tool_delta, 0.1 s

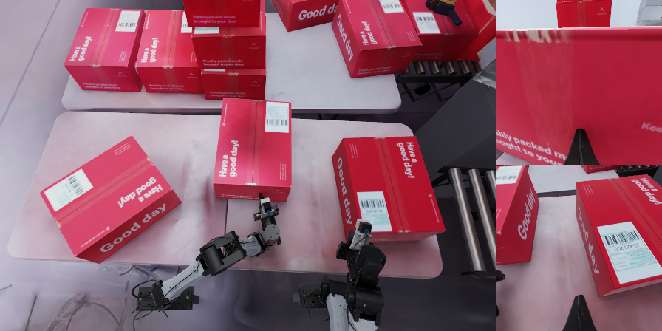R 343 961 203, 15 55 82, 98 1 -18, 0. L 60 1150 397, -25 -2 97, 97 -1 25, 0. Camera 1248, 1 91 42, 100 -1 0

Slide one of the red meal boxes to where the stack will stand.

R500500500 L509505537498502499500
